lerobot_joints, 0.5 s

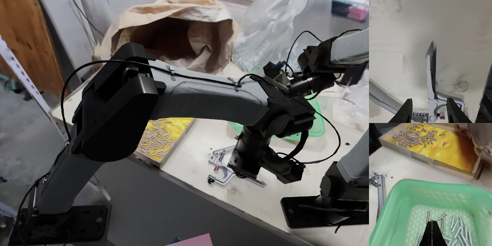R joints -6 101 56 -46 -55 -92, 294 -200 80, 7 82 -57, 100 -8 0, 3. L joints -77 129 106 -63 0 45, 106 -129 45, 2 -6 -100, -85 52 -5, 44. Camera -141 40 554, 62 -4 -79, -5 -100 1
{"right_j1.pos": -5.7, "right_j2.pos": 101.2, "right_j3.pos": 55.8, "right_j4.pos": -46.1, "right_j5.pos": -55.1, "right_j6.pos": -91.8, "right_grip.pos": 3, "left_j1.pos": -76.5, "left_j2.pos": 129.0, "left_j3.pos": 105.6, "left_j4.pos": -62.7, "left_j5.pos": 0.0, "left_j6.pos": 45.2, "left_grip.pos": 48}

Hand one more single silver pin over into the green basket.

{"right_j1.pos": -5.7, "right_j2.pos": 101.2, "right_j3.pos": 55.8, "right_j4.pos": -46.1, "right_j5.pos": -55.1, "right_j6.pos": -91.8, "right_grip.pos": 0, "left_j1.pos": -77.0, "left_j2.pos": 130.5, "left_j3.pos": 108.0, "left_j4.pos": -63.7, "left_j5.pos": -0.2, "left_j6.pos": 42.7, "left_grip.pos": 48}
